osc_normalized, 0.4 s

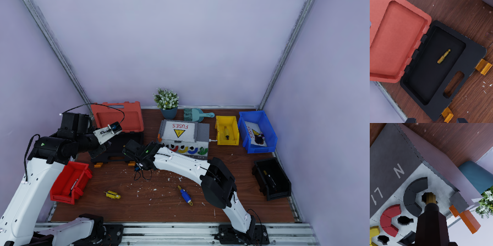R 322 60 164, 73 -9 -68, 58 62 53, 26. L 284 256 294, 63 -11 -77, -69 -53 -49, 33. Camera -117 -69 877, 64 1 -77, 0 -100 -1

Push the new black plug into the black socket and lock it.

[0.017, -0.001, -0.021, 0.000, 0.000, 0.000, 0.68, 0.000, 0.000, 0.000, 0.000, 0.000, 0.000, 0.26]
